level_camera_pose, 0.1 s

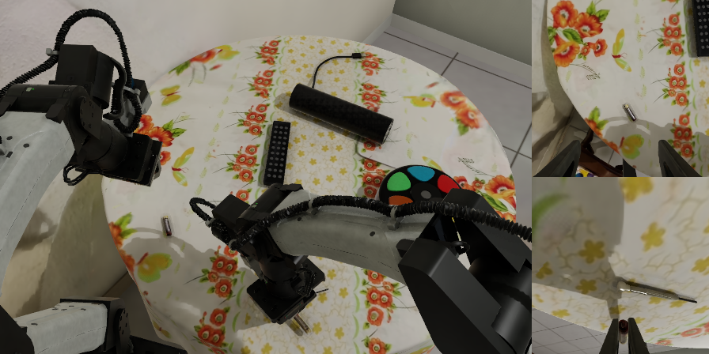R 45 687 257, 16 98 -9, 77 -7 63, 9. L -206 544 436, 10 90 42, 97 0 -24, 70. Camera 719, 0 80 61, 100 0 0
R511672314516598491577493563009 L448636359510590542597500476070

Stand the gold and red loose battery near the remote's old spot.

R512660330505596528588483544000 L448636359510590542597501476071
